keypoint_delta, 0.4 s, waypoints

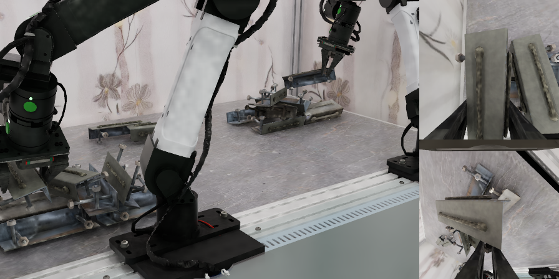R 326 263 1450, -30 95 1, 89 28 -35, 13. L -282 298 730, -29 89 35, 83 6 55, 56. Camera 401, 0 30 95, 100 0 0

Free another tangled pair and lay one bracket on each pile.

R501534495509503476487495483 L499528497461495480530500524
